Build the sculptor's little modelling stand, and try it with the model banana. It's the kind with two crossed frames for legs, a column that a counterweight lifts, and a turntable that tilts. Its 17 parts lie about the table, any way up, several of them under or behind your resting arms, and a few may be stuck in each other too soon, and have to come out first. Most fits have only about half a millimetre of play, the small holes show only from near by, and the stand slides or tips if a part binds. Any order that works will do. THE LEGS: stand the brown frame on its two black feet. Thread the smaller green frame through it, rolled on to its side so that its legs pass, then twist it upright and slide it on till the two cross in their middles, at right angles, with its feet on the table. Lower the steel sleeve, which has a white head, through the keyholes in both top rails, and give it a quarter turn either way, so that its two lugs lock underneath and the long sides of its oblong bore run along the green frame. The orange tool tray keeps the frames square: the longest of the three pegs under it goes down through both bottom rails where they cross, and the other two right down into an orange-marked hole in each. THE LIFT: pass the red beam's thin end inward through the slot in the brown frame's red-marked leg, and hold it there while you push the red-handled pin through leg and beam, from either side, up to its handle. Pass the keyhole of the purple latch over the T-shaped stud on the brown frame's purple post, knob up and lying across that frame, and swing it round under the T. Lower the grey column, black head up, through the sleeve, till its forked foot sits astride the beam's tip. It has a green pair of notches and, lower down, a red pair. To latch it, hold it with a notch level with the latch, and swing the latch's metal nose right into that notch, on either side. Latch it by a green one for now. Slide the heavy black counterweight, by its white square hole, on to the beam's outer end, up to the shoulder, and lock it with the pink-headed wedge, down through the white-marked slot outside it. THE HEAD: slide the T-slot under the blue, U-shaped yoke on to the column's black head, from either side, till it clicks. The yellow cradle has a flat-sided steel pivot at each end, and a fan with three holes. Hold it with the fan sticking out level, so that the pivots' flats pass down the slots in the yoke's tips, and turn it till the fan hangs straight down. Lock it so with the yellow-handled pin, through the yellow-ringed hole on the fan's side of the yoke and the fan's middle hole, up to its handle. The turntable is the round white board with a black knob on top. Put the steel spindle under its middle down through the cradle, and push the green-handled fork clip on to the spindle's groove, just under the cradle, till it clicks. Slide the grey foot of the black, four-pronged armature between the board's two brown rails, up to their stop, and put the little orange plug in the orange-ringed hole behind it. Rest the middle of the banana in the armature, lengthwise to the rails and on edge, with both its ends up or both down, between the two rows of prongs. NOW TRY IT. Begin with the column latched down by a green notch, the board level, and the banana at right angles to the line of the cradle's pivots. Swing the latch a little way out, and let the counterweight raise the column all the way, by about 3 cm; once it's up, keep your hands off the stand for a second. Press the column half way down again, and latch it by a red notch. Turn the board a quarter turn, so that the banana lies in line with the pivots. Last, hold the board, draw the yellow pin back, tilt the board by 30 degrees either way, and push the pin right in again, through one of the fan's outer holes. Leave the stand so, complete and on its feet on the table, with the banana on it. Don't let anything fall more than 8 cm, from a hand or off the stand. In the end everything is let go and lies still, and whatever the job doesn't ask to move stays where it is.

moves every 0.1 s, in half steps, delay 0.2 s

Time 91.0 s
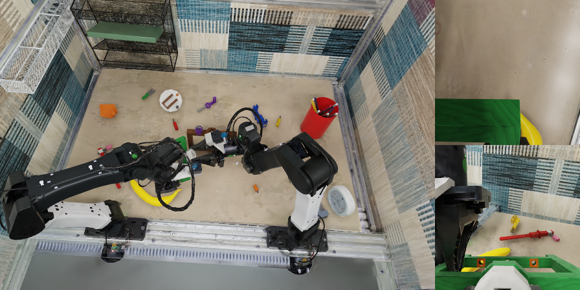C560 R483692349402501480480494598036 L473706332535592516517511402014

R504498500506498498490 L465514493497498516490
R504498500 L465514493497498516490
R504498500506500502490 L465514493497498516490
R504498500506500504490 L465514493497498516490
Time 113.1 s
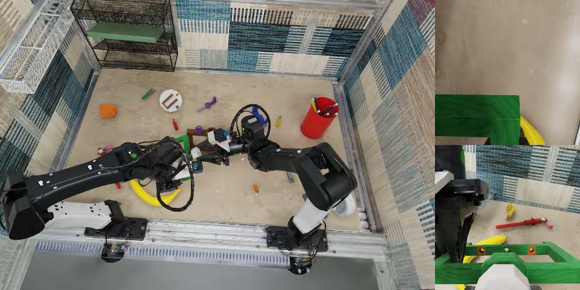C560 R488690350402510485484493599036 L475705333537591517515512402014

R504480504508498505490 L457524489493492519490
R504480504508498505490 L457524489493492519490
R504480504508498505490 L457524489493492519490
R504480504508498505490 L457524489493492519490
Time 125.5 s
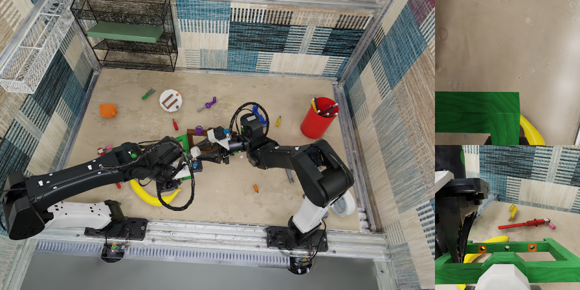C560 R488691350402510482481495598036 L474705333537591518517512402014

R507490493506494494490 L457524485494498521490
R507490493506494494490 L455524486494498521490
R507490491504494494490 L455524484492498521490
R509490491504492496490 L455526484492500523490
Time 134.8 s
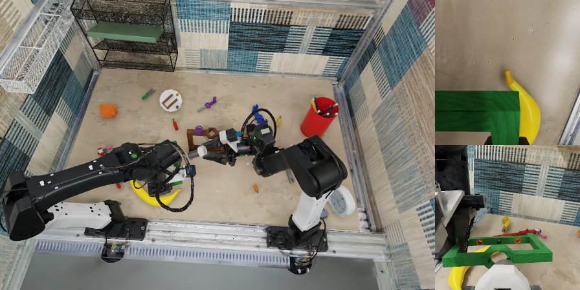C560 R493690351401498488488493599036 L463710330519597513519509402014

R483486485510492497490 L551480514508508477490
R481482485512492497490 L547482514508508477490
R483484487510492497490 L541482513507506481490
R489494487506492496490 L533484509505506484490
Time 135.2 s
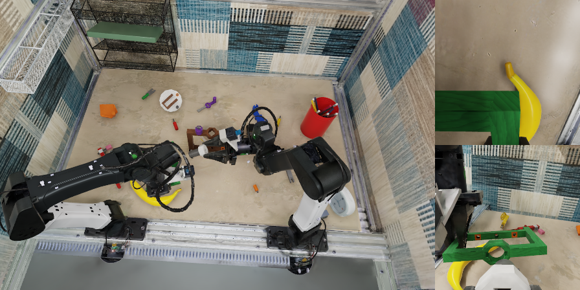C560 R493689352401500488488493599036 L463710330519597514520510403014

R495502492502494494490 L525488506503504488490
R498504494500496494490 L516490505503504492490
R498498494500496494490 L508492503
R500496494500494496490 L504494502
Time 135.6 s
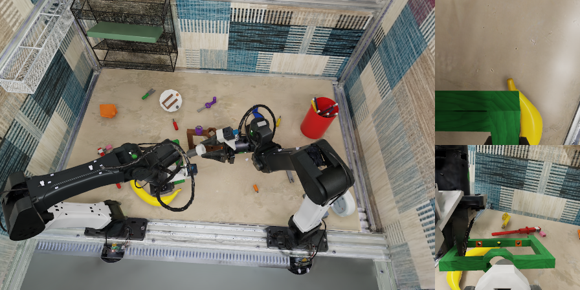C560 R492688351401503486485490598036 L467709331525596515519510402014

R500496494500494496490
R500498496500496496490
R500500496498496494490
R500498498500496494490
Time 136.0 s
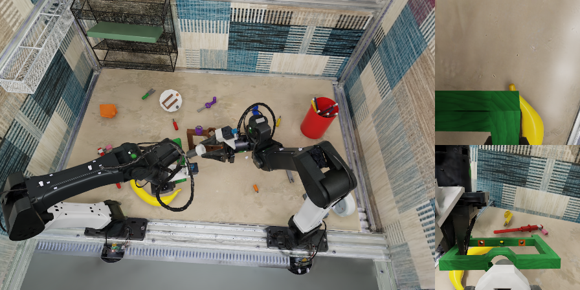C560 R492688351401505484484490598036 L468708332528595516518511402014

R500496498
R502498498500498496490
R502502498498498494490
R502500498
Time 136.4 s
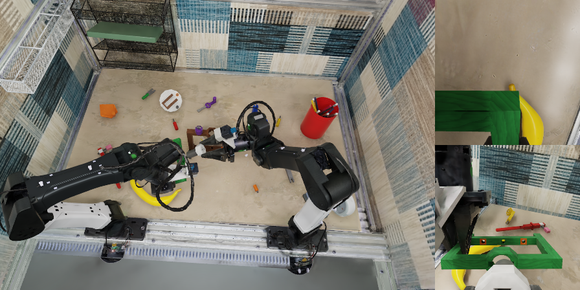C560 R492688351402508483482491598036 L468708332528595516518511402014

R502496500
R504496500
R506496500500500502490
R506496502500500504490
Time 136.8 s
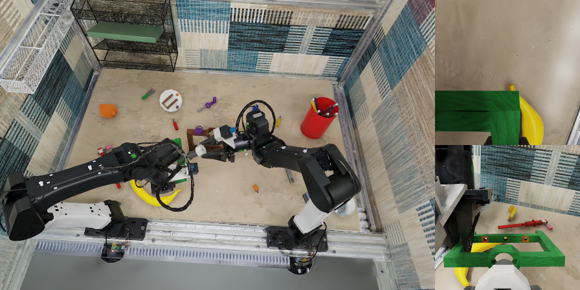C560 R492688351402510482481492598036 L468708332528595516518511402014

R508494503500502506490
R510496503500502506490
R512500501498504506490
R512504501498504506490
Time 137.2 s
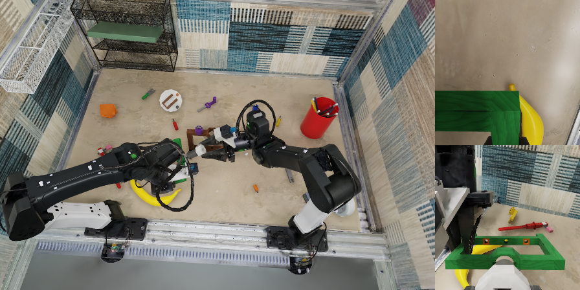C560 R492687350402509481481491598036 L468708332527595516518511402014

R514506503498504506490
R513504507498506506490
R513508507496506504490
R511512507494506502490
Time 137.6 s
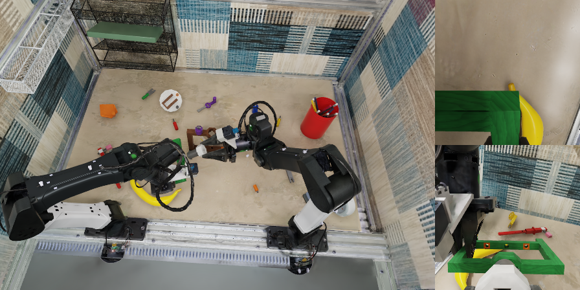C560 R493685350402505481481488597036 L468708331527595516518511402014

R509516507494506500490
R507518509494506498490
R507522509494506498490
R507522509492506497490
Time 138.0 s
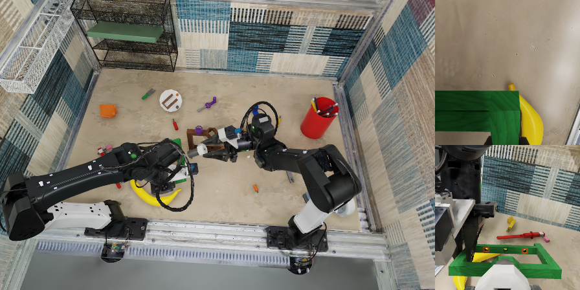C560 R493684349402503481481487597036 L468708331527595516518511402014

R505520510494504496490
R503514508496504498490
R500508506
R500504502
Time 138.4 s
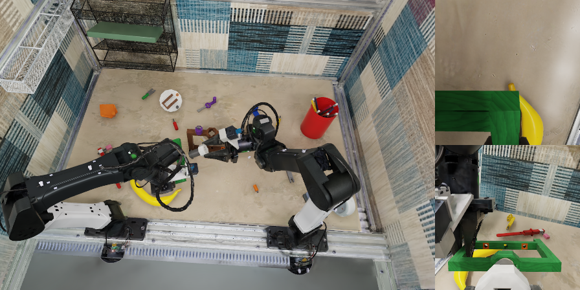C560 R494685350402503482482489598036 L468708331527595516518511402014

hold
hold
hold
hold
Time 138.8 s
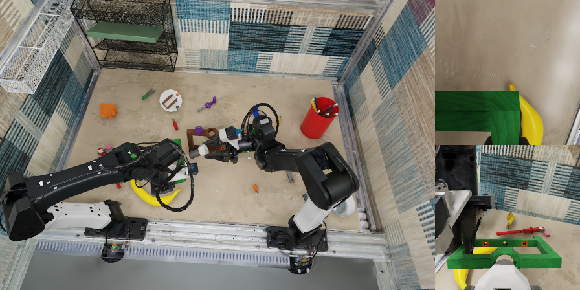C560 R494687350401503483483490598036 L468708331527595516518511402014

hold
hold
R506488520492510495490
R511478539483520489490
R519464557477528486490
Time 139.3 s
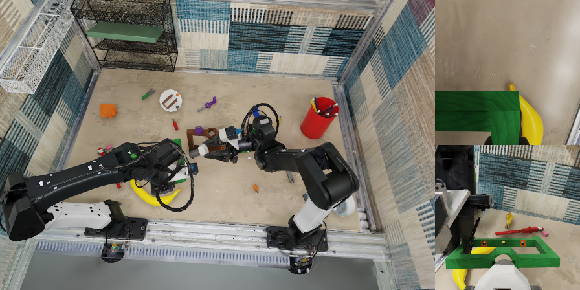C560 R494687351401504484484490598036 L468708331527595516518511402014

R519448565477532484490
R521448561476530482490
R522458552472530478490
R522466544470530476490 L491476489498502498490
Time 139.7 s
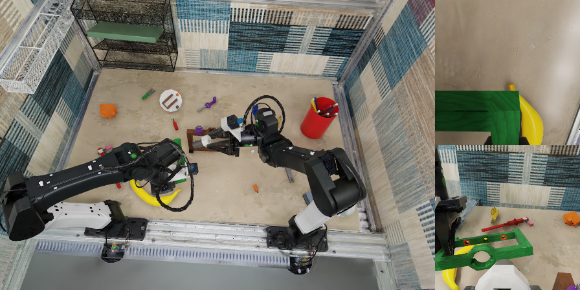C560 R497683359400509497497500600036 L468708331527595516518511402014

R523470538470528474490 L484450477498506498490
R522472530472526474490 L503430466495512492490
R522472524474524474490 L525426456493516489490
R519478513480518478490 L527452458489514493490
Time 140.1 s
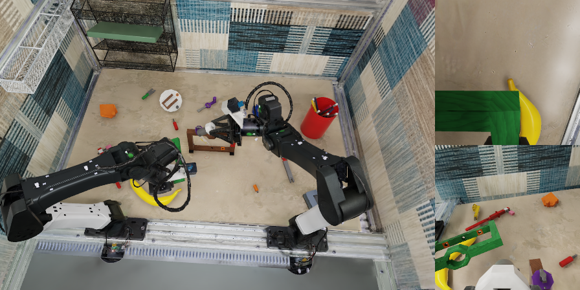C560 R499678367403520511514514598036 L467703330528595516517511402014

R519480507484516477490 L542490469488512495490
R520482504484516477490 L559518483486510497490
R520478502486516477490 L575530490486510495490
R524478500488514477490 L588534499489510491490
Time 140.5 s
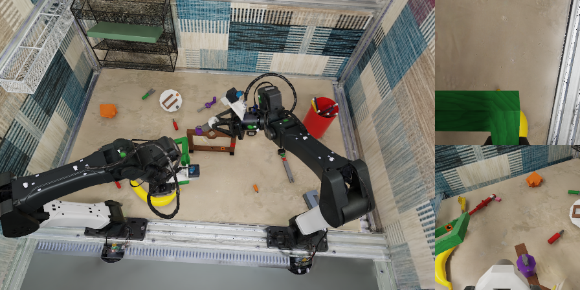C560 R501677371407533518526522594036 L472695325535593512508510401014

R528484498488514475490 L593534505493508485490
R530488496488512473490 L593536509495508484490
R538492493486512473490 L585546515497508484490
R541498491486510471490 L576556518495508488490
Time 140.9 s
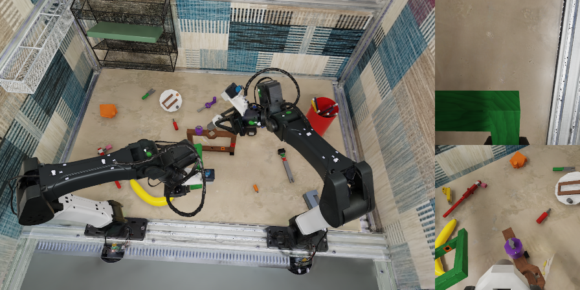C560 R505677373415548524540527588036 L483703325533594504503503400014

R541504489486510473490 L564558521497508488490
R531504487488506479490 L545548512497508492490
R527504486489504483490 L530542518497506492490
R527502488491502485490 L522536520498504494490
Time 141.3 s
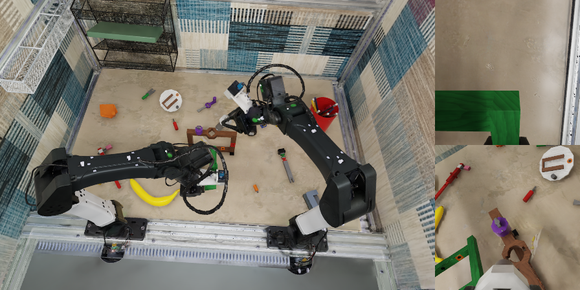C560 R511678374425560526550526583036 L494710327537593501499502400014

R525498490491502487490 L514540523498504496490
R521494490493500491490 L509542517496504498490
R515494491493498493490 L507536511496506498490
R511492491496498494490 L507532509496504498490
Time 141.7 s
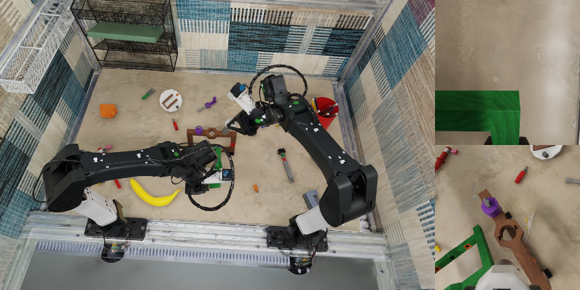C560 R515680372431568526555526579036 L497715331538592501498502400014

R509492491496498494490 L505530508496504498490
R509490491496498494490 L503532508
R509488493496498496490 L500532506
R507488493 L500530504
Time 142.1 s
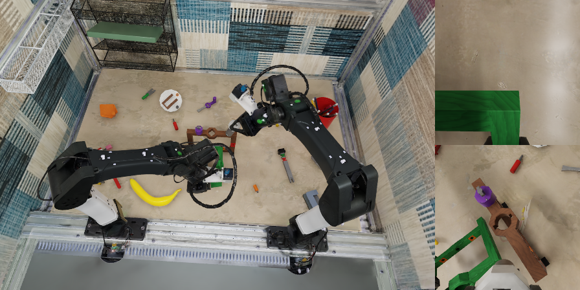C560 R518681372435572525558526577036 L498717333539592501497502400014

R504488494 L500524502
R500488494 L498520500
R498486494 L498518498
R496486494 L496518496
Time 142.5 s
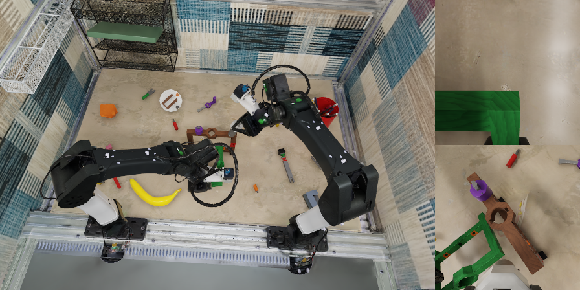C560 R519681372437574525560526576036 L498719334539592501497502400014

R496486496 L496518496
R496490496 L496518496
R496494494 L496516496
R496498494 L498510498
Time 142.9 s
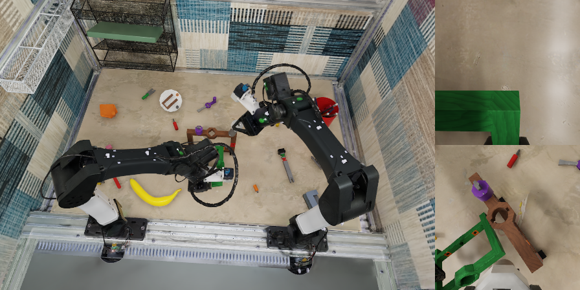C560 R519680371437574524559525577036 L499719334540592500496502400014

R496498496
R496498498
hold
hold
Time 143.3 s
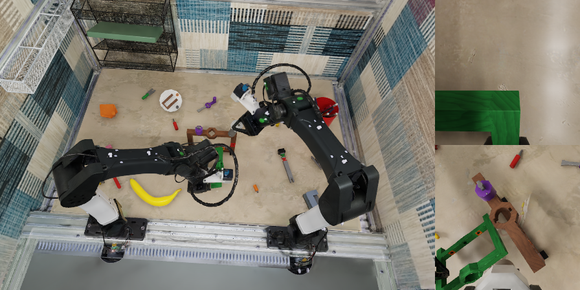C560 R519680371436573523558526577036 L498721333539592498496500400014

hold
hold
L499500514
L500498530502502500490
L501498542
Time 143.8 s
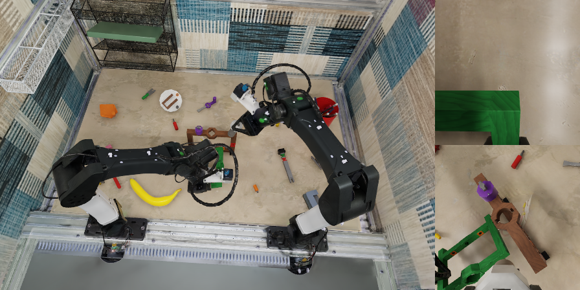C560 R519680371436573523557526578036 L498721333539592498496500400014

L508490548502504496490
L514482547502504494490
L513482541502504494490
L513484533502504496490
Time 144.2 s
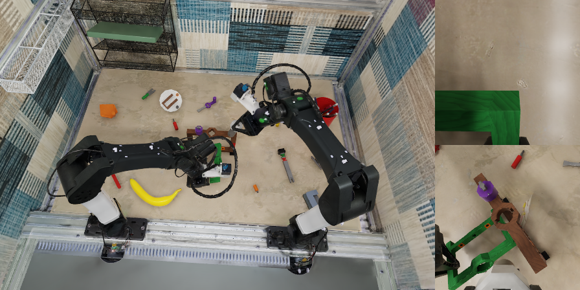C560 R519680371436573523557526578036 L497723340539592498497500400014

L509486517
L509488515
L507486515
L508488519
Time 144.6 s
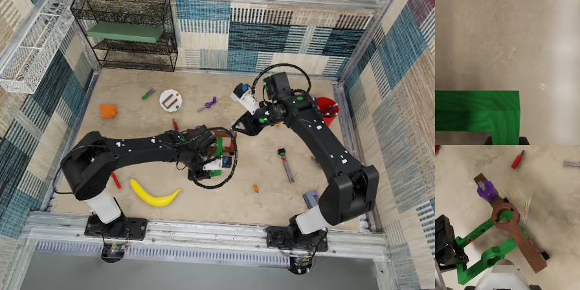C560 R519680371436573523557526578036 L498723345540592499496500400014

L508486519
L508488519
L507486517
L507488511
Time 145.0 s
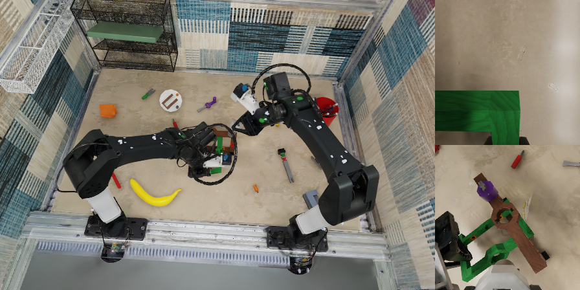C560 R519680371436573523557526578036 L498723347540592499496500400014

L506486506
L508488501
L508488501
L508488501
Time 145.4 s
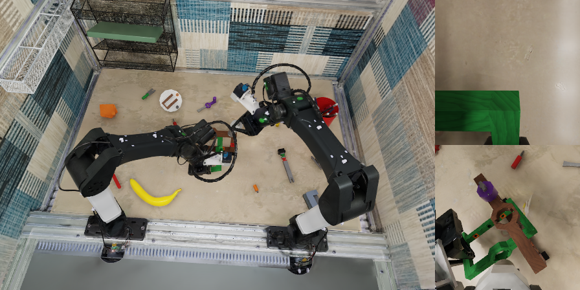C560 R519680371435573523557526578036 L498723349540592499496500400014

L508486501
L506488502
L504494500
hold
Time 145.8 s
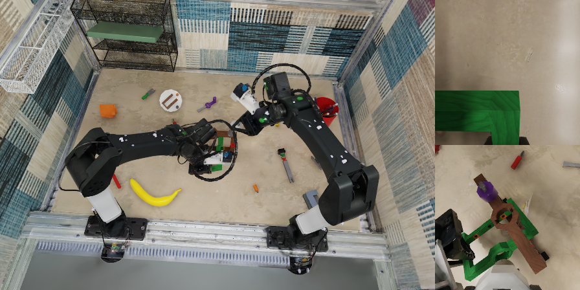C560 R519680371435573523557526578036 L499722349541591499496500400014

hold
hold
hold
hold
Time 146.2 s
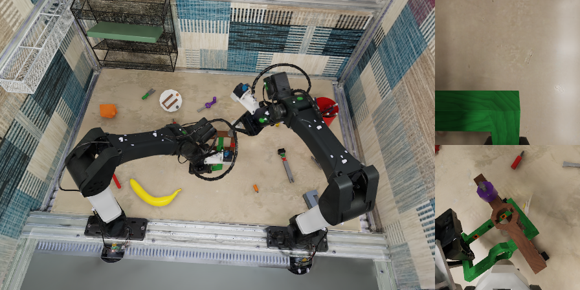C560 R519680371435573523557526578036 L499721349541591498495500400014

L502498500500502494490
L502498502501502488490
L502498502501500482490
L500498502500500480490
L498494502502500476490
L504482504504500474490
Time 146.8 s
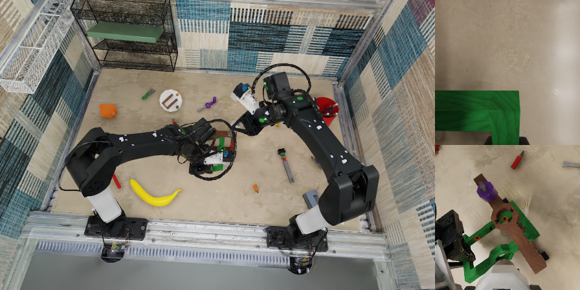C560 R519680371435573523557526578036 L499722349543590497494499400014

L506478506506500471490
L508478505506500471490
L506482506504500472490
L506482504504500472490
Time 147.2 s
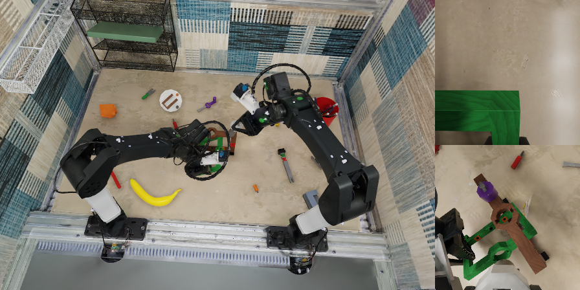C560 R519680371435573523557526578036 L499723349551586496495498400014

L506480506504500472490
L506478504506500471490
L506480504506500471490
L506480504504500474490
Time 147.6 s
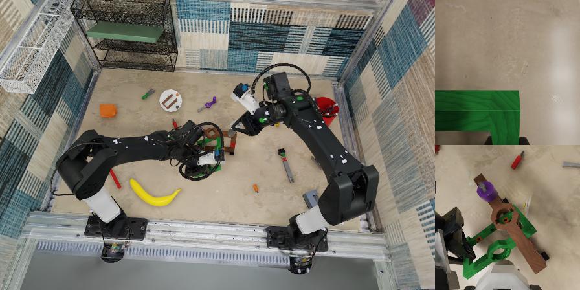C560 R519680371435573523557526578036 L499723349559580495495497400014

L506482504504500474490
L506482502502500474490
L504484500502500474490
L504484498502500476490
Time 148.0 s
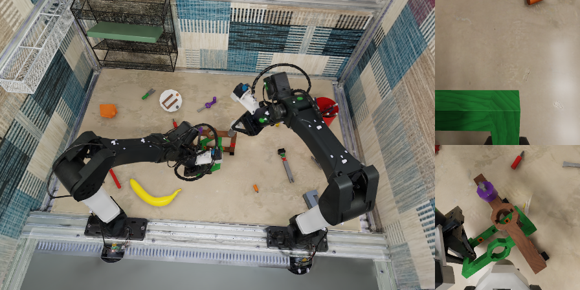C560 R519680371435573523557526578036 L499723349567574496495499400014

L504484498500500476490
L502486498500500478490
L502486498500500478490
L500488496500500478490
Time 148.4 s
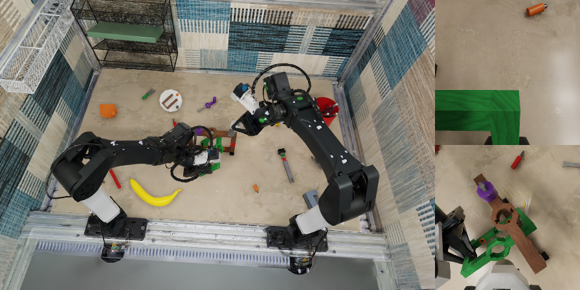C560 R519680371435573523557526578036 L500723350573569496495500400014

L500488496498500478490
L500490496498500480490
L500490496498498480490
L500492496498498480490
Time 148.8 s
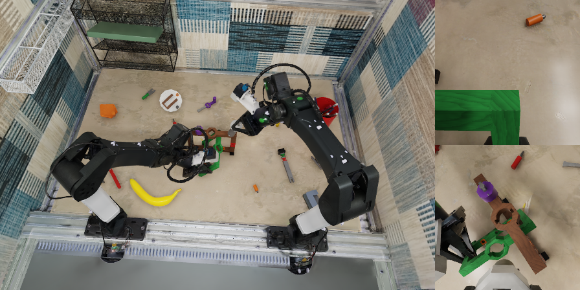C560 R519680371435573523557526578036 L500722350578562496494500400014

L500492496498498480490
L500492498499500482490
L502494498499500482490
L500494500499500482490
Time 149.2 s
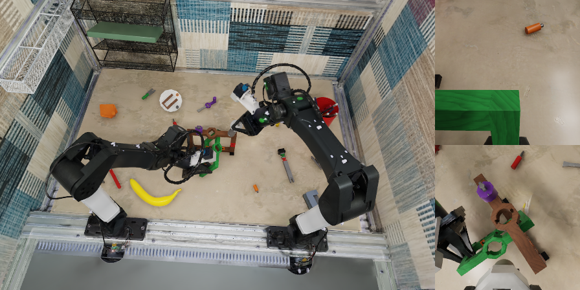C560 R519680371435573523557526578036 L500722350583556496495500400014

L500496498499500482490
L498496498499498484490
L498496498499498484490
L498496496499498484490
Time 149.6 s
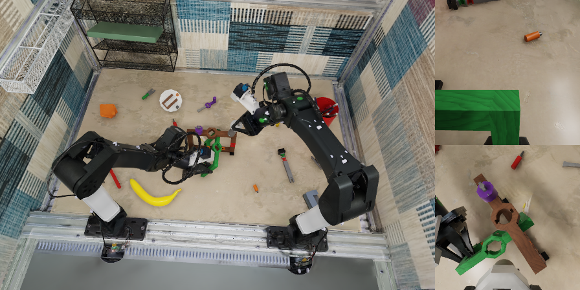C560 R519680371435573523557526578036 L500722350586550495494500400014

L498498498499500488490
L498498498499500492490
L496498498500500494490
L496500498
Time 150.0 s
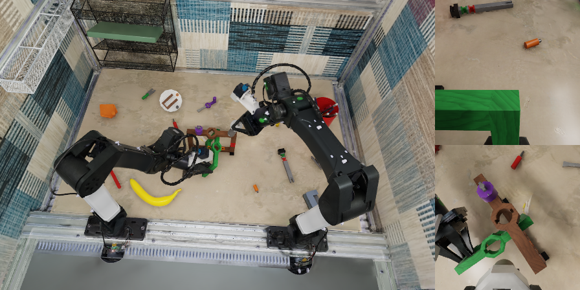C560 R519680371435573523557526578036 L501721350589545495494500400014

L496500498
L496500498
hold
hold
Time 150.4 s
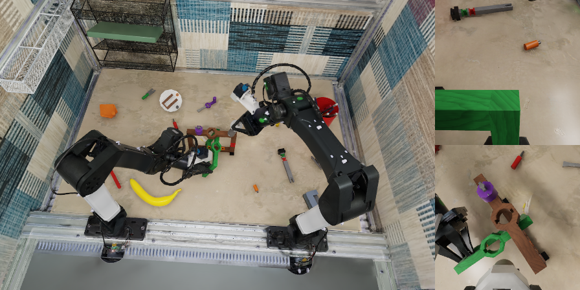C560 R519680371435573523557526578036 L500721350590544495494500400014

L498500498498498496490
L500500498500500494490
L500500500499500492490
L500500500499500492490
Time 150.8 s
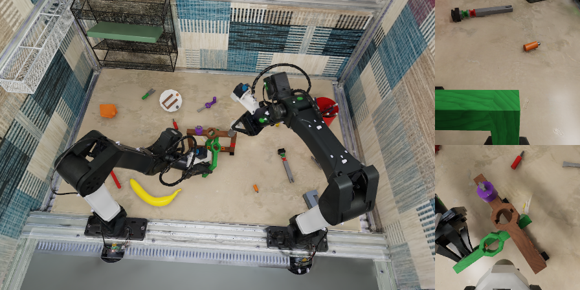C560 R519680371435573523557526578036 L500721349590542495495500400014

L500500500499500492490
L500500500499500492490
L502500500499500492490
L502500500499500492490
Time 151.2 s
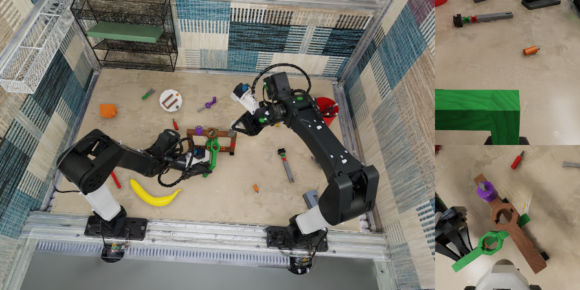C560 R519680371435573523557526578036 L500721349592538495495500400014

L502500500499500492490
L500500500499500492490
L500500500499500492490
L500502500499500492490
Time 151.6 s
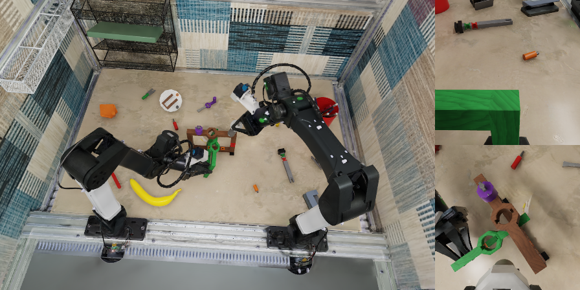C560 R519680371435573523557526578036 L500721349594534495494500400014

L500502500499500492490
L500502500499498492490
L500502500500498494490
L500502500500498494490
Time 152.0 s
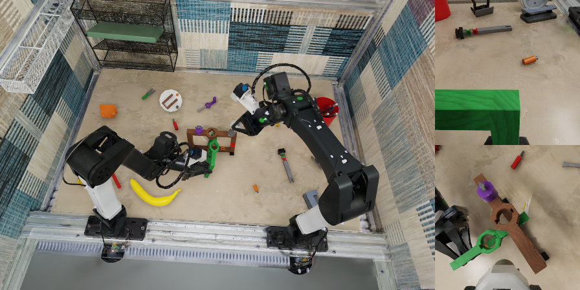C560 R519680371435573523557526578036 L500720349596529494494500400014

L500502502500498494490
L500502502500500494490
L500502502498500494490
L500502502500498494490
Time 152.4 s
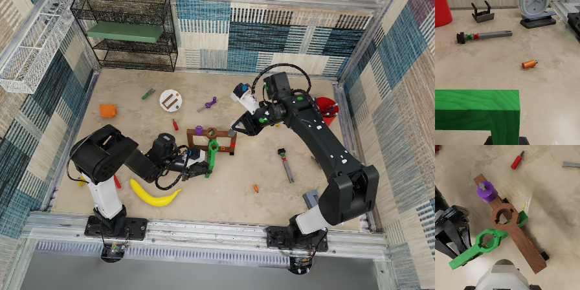C560 R519680371435573523557526578036 L500720349597525495494500400014

hold
L500502502500498494490
hold
L500502502500498494490
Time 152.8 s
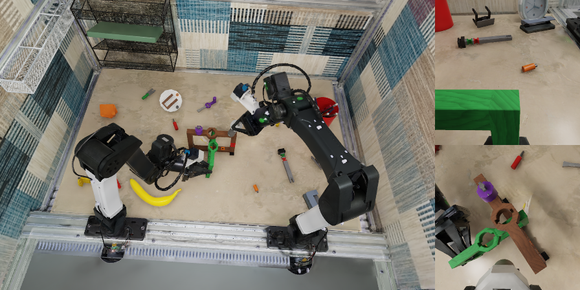C560 R519680371435573523557526578036 L500720349598521494494500400014

L500502502500498494490
L500502502500498494490
L500502502500498494490
hold
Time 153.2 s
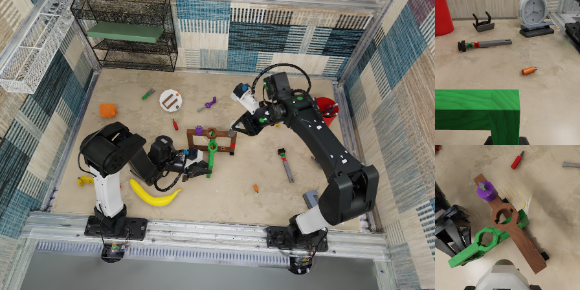C560 R519680371435573523557526578036 L500720349598518494494500400014

L500502502500498494490
hold
L502502504500498494490
L502502504500498494490
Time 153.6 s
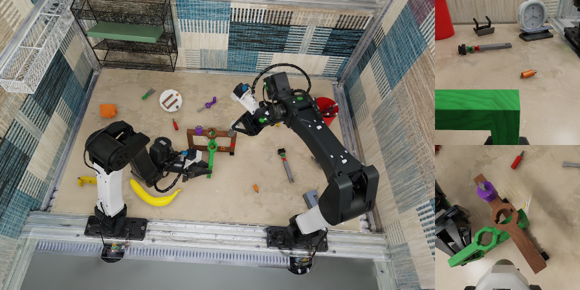C560 R519680371435573523557526578036 L500720349599514494494500400014

L502502504500498494490
L502502504500496494490
L502502504498496496490
L500502504500496494490
